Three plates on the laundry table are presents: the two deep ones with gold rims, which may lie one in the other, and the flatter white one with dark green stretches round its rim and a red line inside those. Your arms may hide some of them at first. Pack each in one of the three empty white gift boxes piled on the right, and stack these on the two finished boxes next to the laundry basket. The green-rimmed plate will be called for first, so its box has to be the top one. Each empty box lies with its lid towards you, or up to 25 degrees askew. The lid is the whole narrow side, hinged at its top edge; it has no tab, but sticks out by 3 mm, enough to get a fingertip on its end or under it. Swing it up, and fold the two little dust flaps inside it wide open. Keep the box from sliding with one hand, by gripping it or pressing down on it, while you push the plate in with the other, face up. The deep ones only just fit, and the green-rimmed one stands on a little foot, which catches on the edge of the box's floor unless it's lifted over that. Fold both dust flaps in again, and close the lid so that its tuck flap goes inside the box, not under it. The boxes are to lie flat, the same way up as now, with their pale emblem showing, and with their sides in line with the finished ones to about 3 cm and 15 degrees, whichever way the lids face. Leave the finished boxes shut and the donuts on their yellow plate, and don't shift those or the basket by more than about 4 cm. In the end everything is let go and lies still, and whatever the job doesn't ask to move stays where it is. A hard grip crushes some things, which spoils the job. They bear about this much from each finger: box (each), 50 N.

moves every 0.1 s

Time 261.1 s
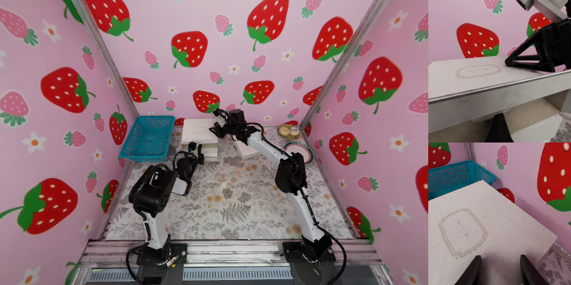C550 R498657407427542555559498580045 L484665382531496595595499469000

R502509498497501498500 L496502507
R502509498497500498500 L495503505
R502509498497500498500 L495503504
R502509497497500498500 L495503504
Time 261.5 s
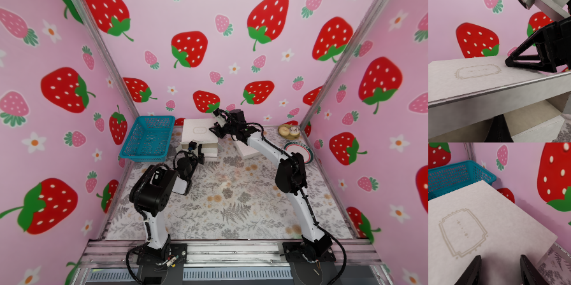C550 R498657407427542555559498580045 L484665383531496595595499468000

R502509498497501498500 L495501503
R502509498497501498500 L496500502
R502509497497500498500 L497500502
R502509497497500498500 L497500502
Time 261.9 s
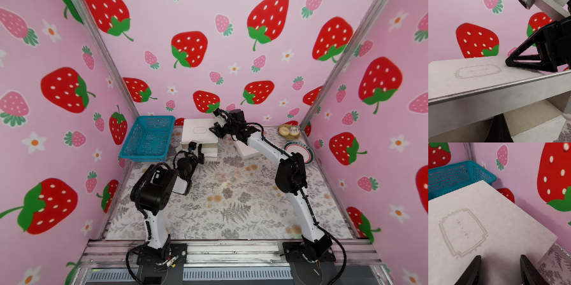C550 R498657407427542555560498580045 L484666383532496595595499468000

R502509497497500498500 L497500502
R502509497497500498500 L497500502
R502509497497500498500 L497500502
R502509497497500498500 L497500501
R502509497497500498500 L498500501
R502509497497500498500 L498500501
R502509497497500498500 L498500501
R502509497497500497500 L498500501
R502509497497500497500
R502509497497500497500
R502509497497500497500
R504505496496500497507 L498504486495500502500
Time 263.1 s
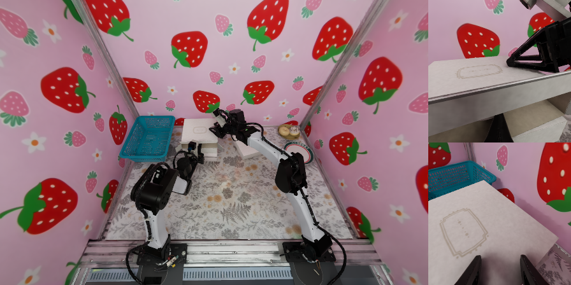C550 R498657407428542555560498580047 L483666383531495595595499469000

R505501495495500497507 L497507471491500503500
R505498494494500496500 L496512457487501505500
R505497494495500497500 L501512458488503504500
R505489497498500498505 L499514459486507504500
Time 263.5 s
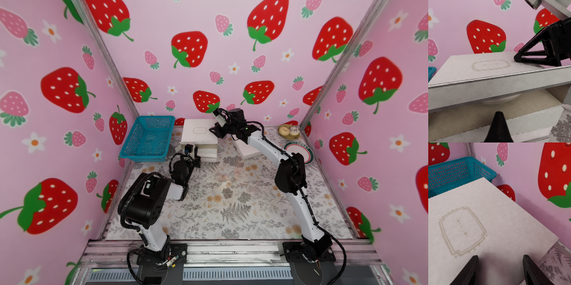C550 R499657406429546553560500580052 L478664376526503597597500474000

R505481500500500500505 L493517458483509504500
R504472502502500501500 L487519452481511505500
R504473503503501502500 L495518462485511503500
R510474496506505505491 L496520469485512503500
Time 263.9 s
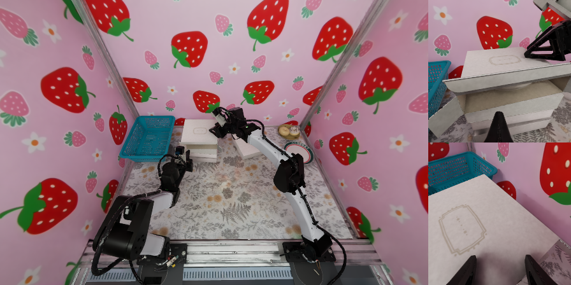C550 R499657405429548552559500581054 L469661368524511596597500476000

R516476489509509507491 L491524473484511503500
R523476484510513508490 L480518472485510502500
R522475490509512507495 L489513473489511501500
R523476495510514507483 L492517478488512501500
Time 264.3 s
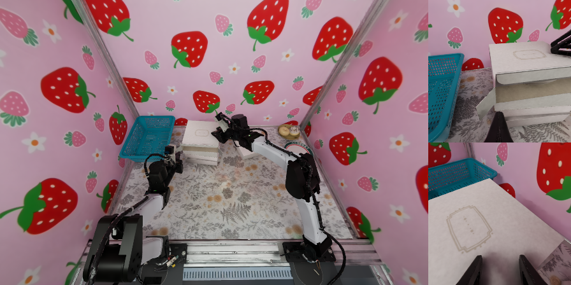C550 R502657398430542558563500577040 L457661364521519596598501478000

R526478495510516508485 L490521482486512501500
R532479491511519508492 L482517486486511501500
R533479497509518507500 L490508488491511500500
R534479497509519507491 L501505501491513501500
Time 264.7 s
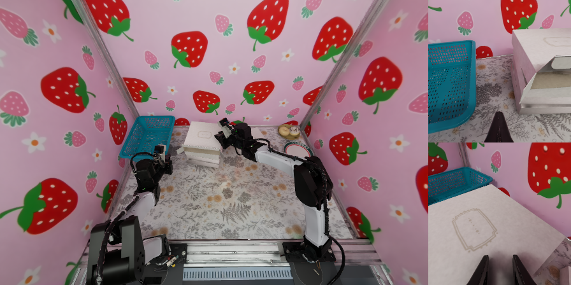C550 R506657392434534567571499571027 L444663364519530594598501480000

R535481494510520508491 L507507513490513501500
R538482492511521508489 L505508522489511501500
R542483487512523509486 L509511527491510500500
R543485484513525510487 L516513527493509498500
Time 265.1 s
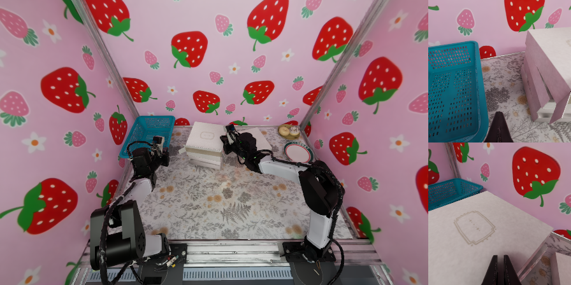C550 R512656385442522578580499560005 L440662374520536591597504478000

R539484489511522509491 L521511519496509497500
R528492494507516507500 L521509507497509497500
R519498497504511505500 L522506497498509497500
R513492499505508507500 L521505495498508497500
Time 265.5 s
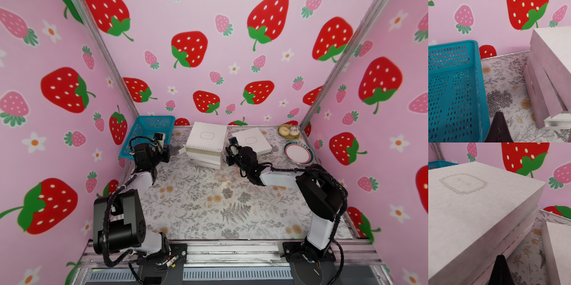C550 R518673377452533582585495552000 L440663378520537591597503477000

R508461506513507513500 L522505495498508497500
R505438512518507517500 L521505495498508497500
R504428516520507518500 L521505495498508497500
R503424518521507519500 L519505495498507497500
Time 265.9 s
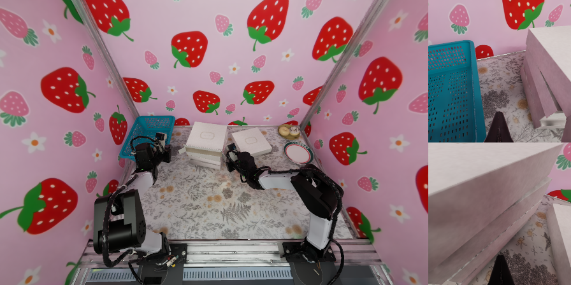C550 R519680374454538580585494552000 L442663378523538590597502474000

R504423519521507519500 L513505495499506498500
R504423519521507519500 L508504496499504498500
R504424519520507519500 L504504496
R504424519520506519500 L502505497
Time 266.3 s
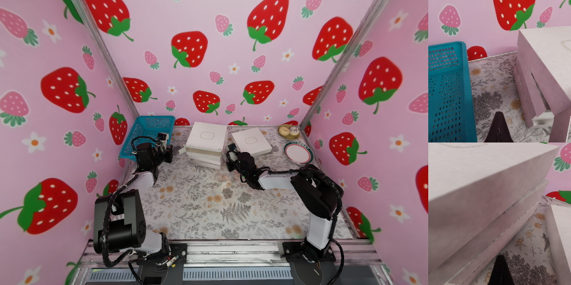C550 R519679375455536581586494551000 L445663378528537589595501470000

R503426518519505518500 L500505497
R500433513518504516500 L499505497
R499442511516503514500 L499503498
R498456507514502512500
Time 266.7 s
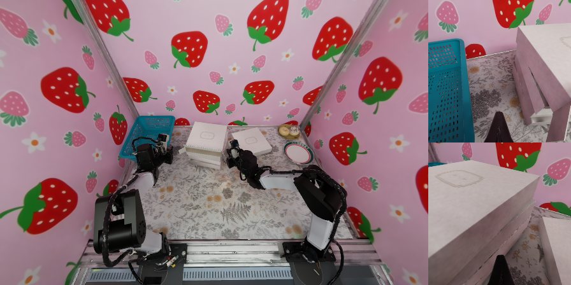C550 R519671377455527585588497547000 L446665377528538588595500469000

R497470504511501509500
R497477502509500508500
R497483500508500507500
R497485500507499506500
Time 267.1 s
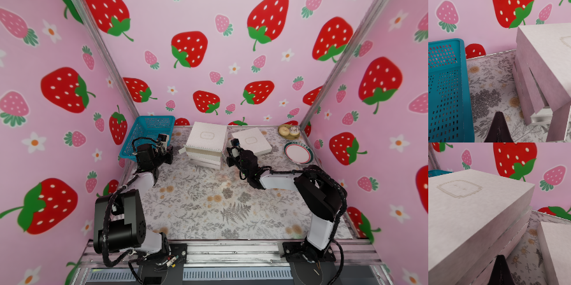C550 R519669377455523586589498546000 L446665377528538588595500469000

R498486500507499505500
R498488500506499505500
R498489500506499504500
R498489500506499504500
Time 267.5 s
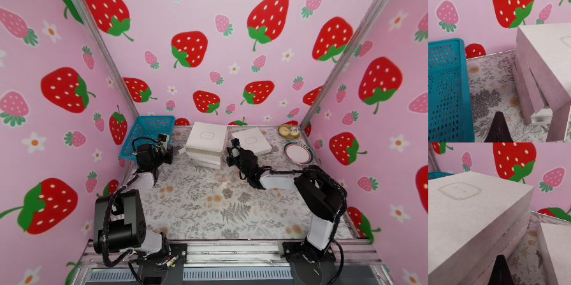C550 R519668378455522587589498546000 L446665377528538588595500469000

R498489500506499504500
R498489500505499504500
R498491500504499503500
R498493501503499502500
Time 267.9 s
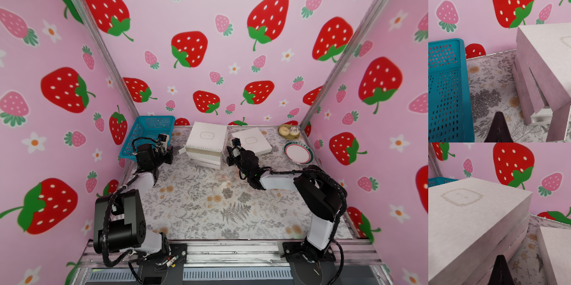C550 R519666378455518587589499546000 L446665377528538588595500469000

R498496500
hold
hold
R499503500
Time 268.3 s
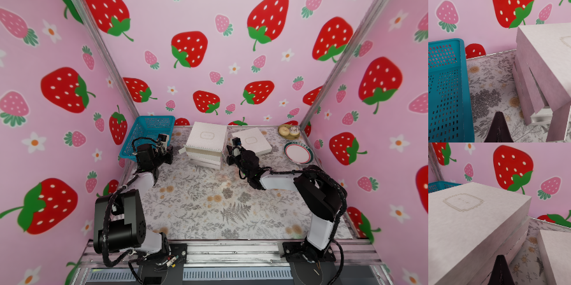C550 R519664378454516588589500546000 L445665377528538588595500469000

R500503500
R500503500
R500503500
R500503500
R500503500
R500503500
R500503500
R515502500500502500500 L507499498500505500500
R530501500500504500500 L513500495499511499500
R532499494501511500500 L516500494499514499500
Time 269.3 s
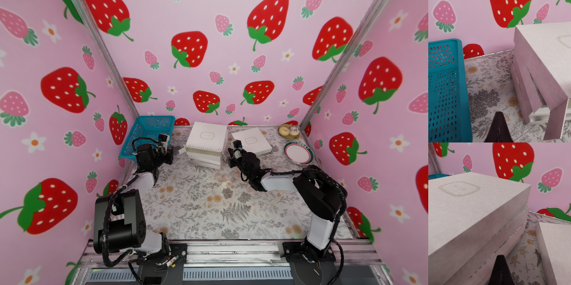C550 R523671376456521587589498546000 L447665376532538587594500466000

R529485492503519501500 L517499494499516499500
R517470487506521504500 L515497496500515500500
R510466483507521506500 L512495498501515501500
R506472479505516506500 L507494502502511501500
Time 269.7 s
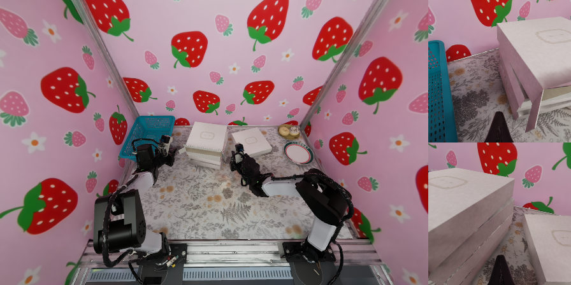C550 R525670372469520593594496533000 L451665374542538582589500455000

R506479480503511505500 L504495503501507501500
R505481481503508505500 L501498504500504500500
R505481487503506505500 L500500504
R503482489503505505500 L500499504
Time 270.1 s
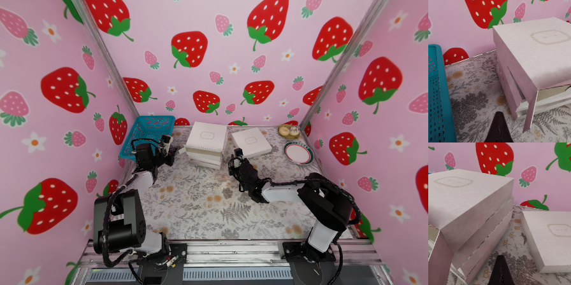C550 R525669366473520594596495529000 L452664374544538581588501452000

R503482490503504505500 L500499504
R502482490503503505500 L500499504
R501481491503503506500 L500500504
R501481492503503506500 L500502502
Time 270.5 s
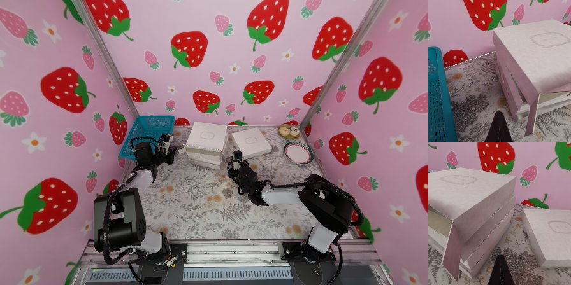C550 R524669363473520594596495529000 L451664375545538581587501451000

R501481492503503506500 L500503500
R501482491503503506500
R502481494503503506500
R504481497503503506500
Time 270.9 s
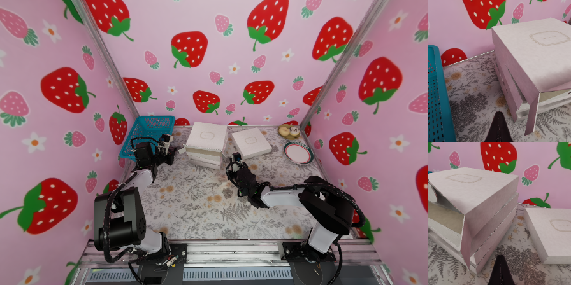C550 R522669360472520594596495529000 L452664375546538580587500450000

R505481499503503505500
R506481499503503505500
R505481499503503505500
R505482500503503505500
R504484500502503505500
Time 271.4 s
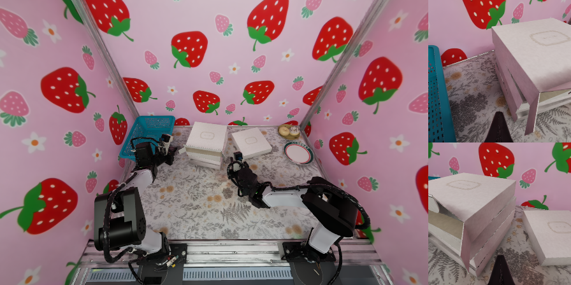C550 R523666360473518595596497527000 L452664375546538580587500450000

R502491500501502503500
R500497500
hold
hold
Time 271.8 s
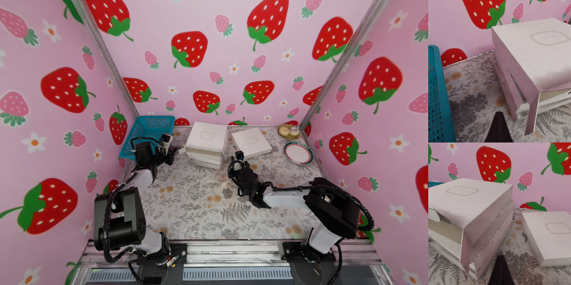C550 R524664360475516595597499526000 L452664375546538580587500450000

hold
R493500500500501499500 L505499498
R486500499499503498500 L510498495501499501500
R480499496 L514498489
R478503494499502499500 L516498483
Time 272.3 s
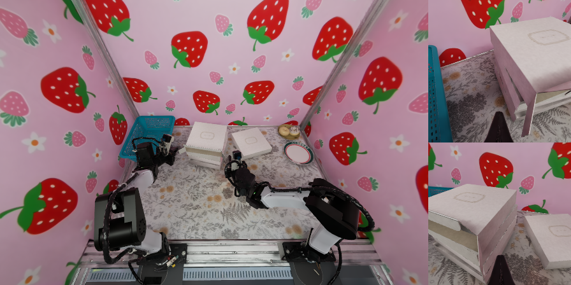C550 R519661359475514596597501525000 L453665374546539580587501450000

R480511492498501497500 L517498478
R481516492497501496500 L515497478501497500500
R478513496497501496500 L516496481502497500500
R475509499498501497500 L518496484502496500500
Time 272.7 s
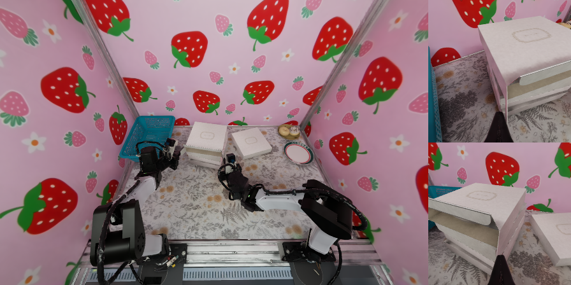C550 R512661355475514596597501526000 L459664368546539580587502450000

R476513505498500497500 L519500491502497500500
R478518508498500497500 L519504496502497499500
R482520512497500496500 L517506501501497499500
R485517514497500496500 L515506504500497499500
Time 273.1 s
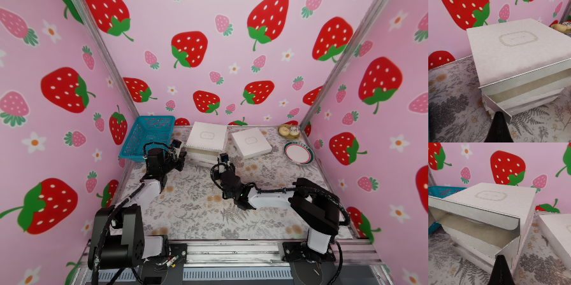C550 R506663357474514596597501526000 L466664367546538580586503449000

R488512516498500497500 L512506507499497499500
R491510517498499497500 L509505509499497499500
R494512518498499496500 L506500512500497499500
R498514519498499496500 L505494515502498499500
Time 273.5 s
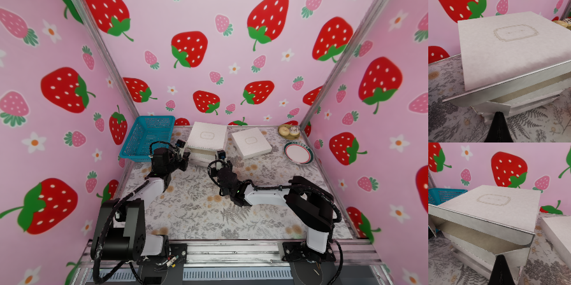C550 R504662361475514596597502525000 L469667369546540579586500449000

R498514518498499496500 L504491516503498499500
R498514516498498495500 L504492515503498499500
R498512513498499496500 L502497509501498499500
R499512510498499496500 L501500505499497499500
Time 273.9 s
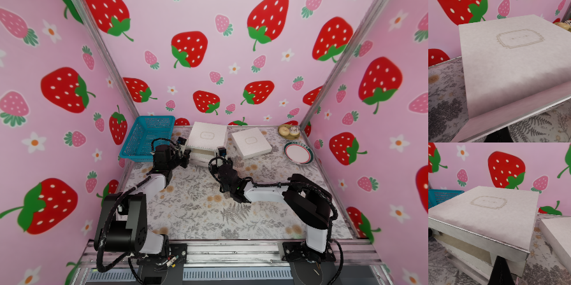C550 R505662364476514596597503524000 L470667373546540579586500450000

R499511496498499495500 L500498488497496501500
R500511483498499495500 L500495473494496502500
R503510474498500495500 L500492459492495503500
R505507466498500495500 L502483456492495503500
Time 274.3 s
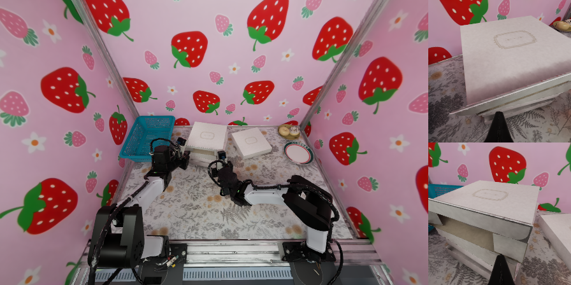C550 R505665359476516596597500525000 L470662367543542580588501452000

R506498465 L504482460491495503500
R508494467 L505484465489495503500
R509496468 L507478478490494503500
R509501469499501498500 L509469490492494503500
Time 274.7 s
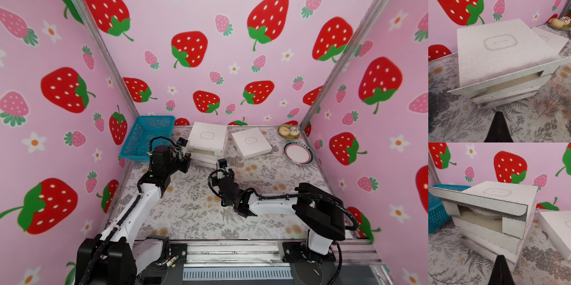C550 R505662348474515595597501526000 L473654359541548578588501453000

R509503469498501497500 L511464496493494503500
R508504479498502497500 L506477496494494502500
R507504490499502497500 L508489506493494502500
R507506498499502497500 L511499516491493502500
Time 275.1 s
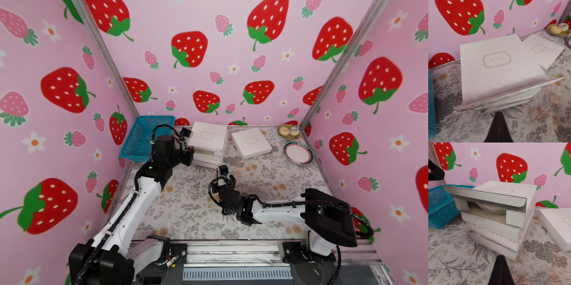C550 R505660341473514595596502527000 L477643360538551577589502455000

R506508500499501497500 L516497524492494502500
R505507500499501497500 L512494518495495502500
R505506501499501497500 L505499515496495501500
R503505501 L502504514497495501500
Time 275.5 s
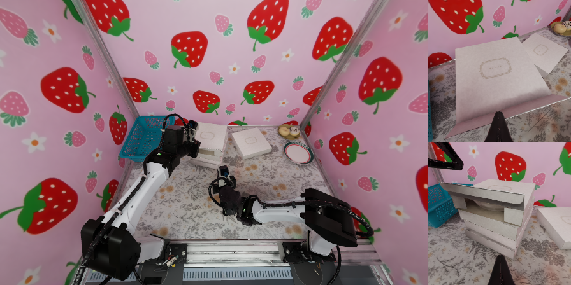C550 R506661340474515595597500526000 L482642367536555575590501456000

R502504500 L502507515497495501500
R502503500 L503507514497496501500
R502502501 L503503511498497501500
L503499510
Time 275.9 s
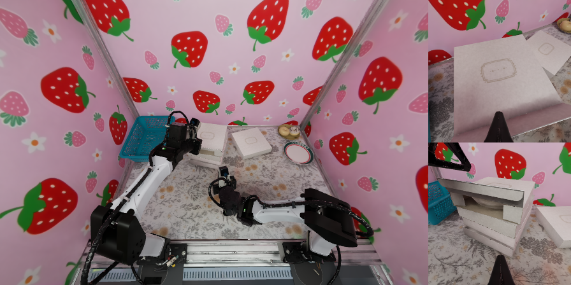C550 R506663340475516595597499526000 L483645372534558574591501458000

L502500508
L503501507
L503502507
L503500507500497500500
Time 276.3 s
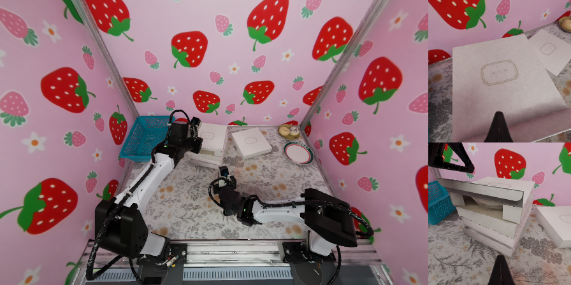C550 R507663340475516595597499526000 L483646374533560573591500458000

L502497505
L502495503
L501496502
L501497501
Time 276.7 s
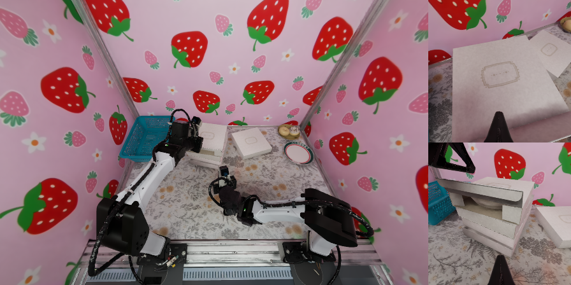C550 R507662341475516595597499526000 L483646375533560573591500459000

L501497501
L501497501
L501497501
L500497501
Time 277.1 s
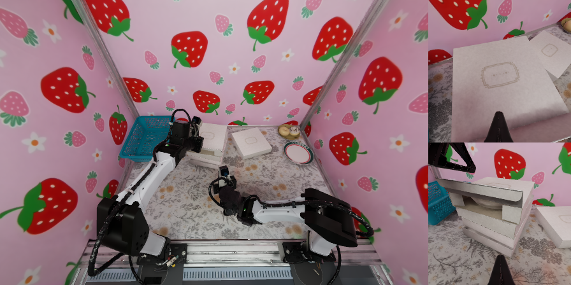C550 R507662341475516595597499526000 L484646375532559574592501460000

L500498501
hold
hold
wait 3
R503511492494496504500 L502507495498501501500
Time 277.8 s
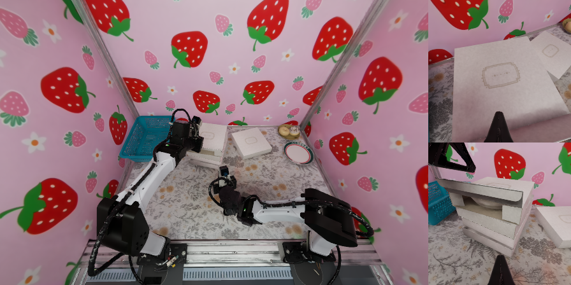C550 R507662340475516595597499526000 L484646375531559574592501461000

R507522484487493509500 L503515489496501502500
R512532493482491512500 L502517481498501502500
R511537505479490514500 L498519473500500501500
R509539519478489515500 L494522468502500499500
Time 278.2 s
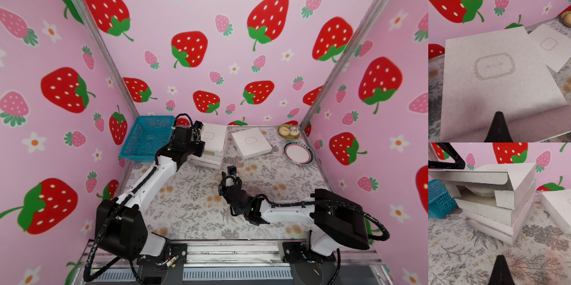C550 R512669341468527591595514530000 L485651371532561573591501459000

R506540523477488515500 L492517469506500497500
R502536523477486516500 L494517478505500498500
R498534522477485516500 L496516485503500499500
R496537521476483515500 L498513488508500496500
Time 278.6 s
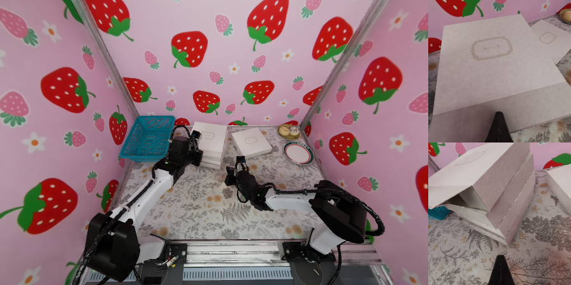C550 R519676353457537582589535530000 L483656364532558575591501460000

R494540520475482514500 L497513485514500493500
R490537521475481514500 L496510483520500490500
R486529522477481516500 L498500487525500488500
R486522525484485512500 L502492502523501490500
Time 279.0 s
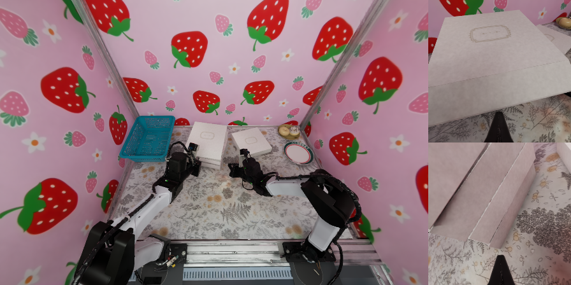C550 R521685363444547568580553529000 L482664359535545582592501461000

R490522527490490507500 L505487514519501492500
R491518518495493503500 L505485516514501494500
R493517520497495501500 L504499514509501496500
R494515523498496501500 L503506511506501497500
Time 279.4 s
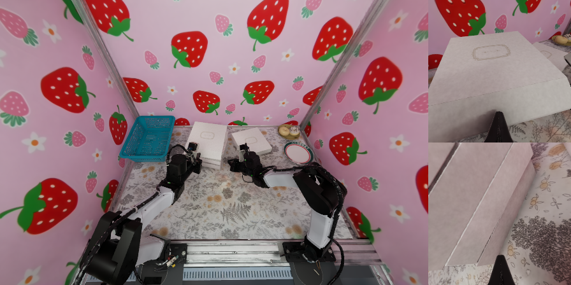C550 R521689371439548563576558529000 L484661364537532587592501461000

R495514525499496500500 L502511509503502498500
R497515522499497499500 L501512505
R496515517498496499500 L499509503
R495514514499496499500 L499508502
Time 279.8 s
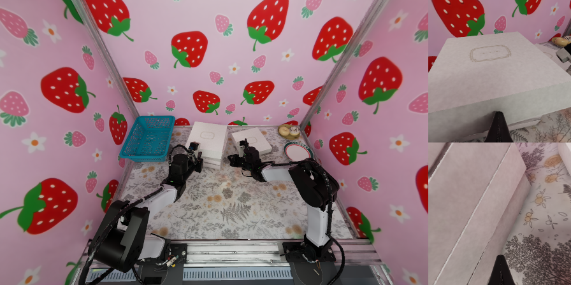C550 R522690379439548564576559528000 L485663367538530587591501460000

R495514513499496499500 L498508501
R495514510499496499500 L498508501
R495514509499497499500 L498507500
R495514508499497499500 L498508500
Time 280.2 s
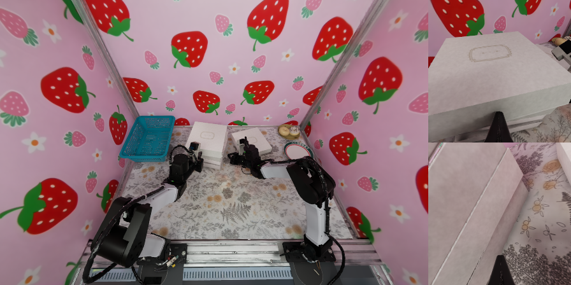C550 R522691382439548563576559529000 L485664368539529588591501459000

R495512505499497499500 L498508502
R495511504499497499500 L498509504
R495511502499497499500 L498508503
R495511501499497499500 L498504502
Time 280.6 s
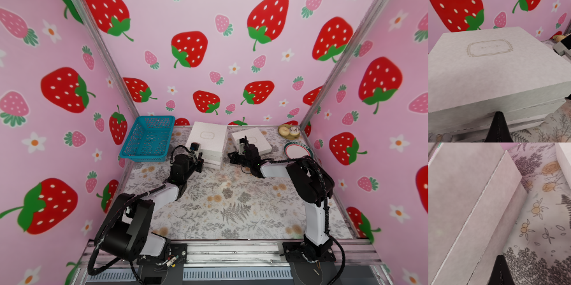C550 R522691383439548564576559529000 L485667368539531587591500459000

R495511501499497499500 L498499501
R495512501499497499500 L498498501
R496510500 L498498501
R498506500 L498498501
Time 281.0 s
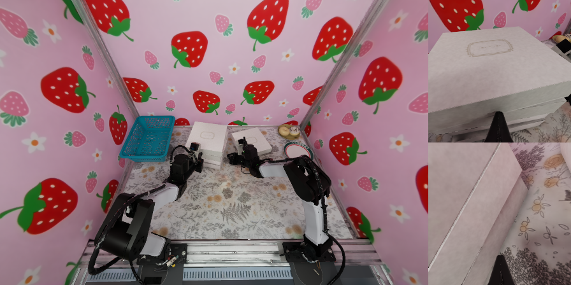C550 R522694383438549562576558529000 L485667368539531587591500459000

L498499501
R499498501 L498499501
hold
hold
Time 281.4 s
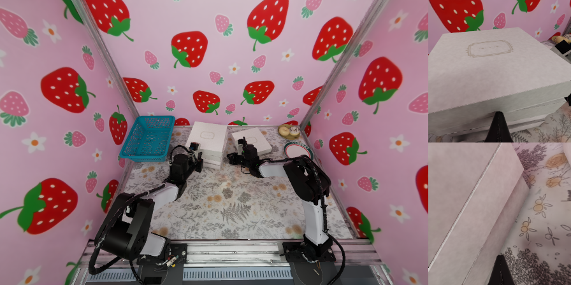C550 R521694383438549561575558530000 L485667369540530587591500459000

hold
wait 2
L497498491501498500500
L494496483502497500500
L493503479503495500500
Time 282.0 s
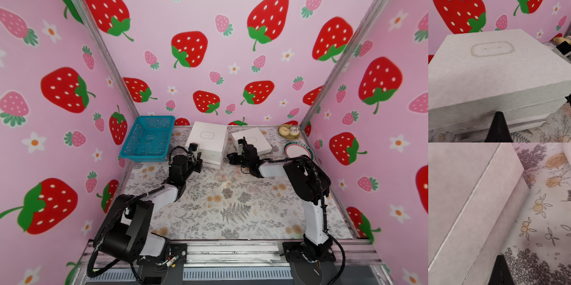C550 R521694383438549561575558530000 L483666367538528588592501461000

L494510478504493499500
L501520483502492499500
L509526487500492499500
L514529492499492499500
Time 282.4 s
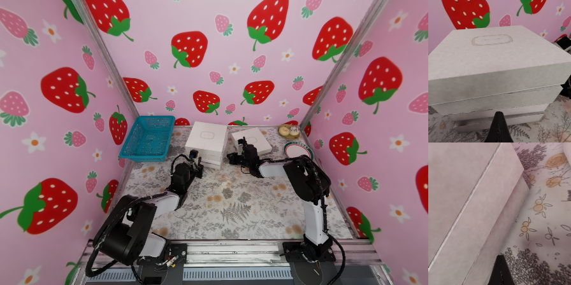C550 R521694383438549561575558530000 L485671363533525591594502466000

L515532493498491498500
L514531494498491498500
L514530495499491498500
L512530497499492498500
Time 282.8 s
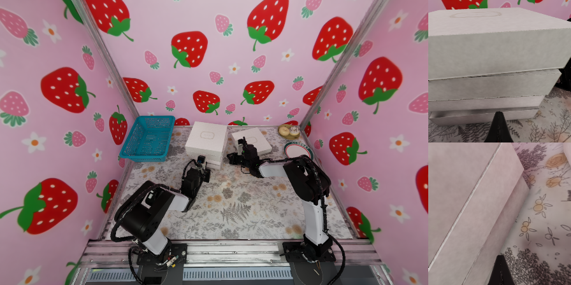C550 R521694383438549561575558530000 L492681362528527592596501471000

L512530498499492498500
R497501501 L508531502498493498500
R493501502 L507531506498494499500
R490502503 L506523510498496499500
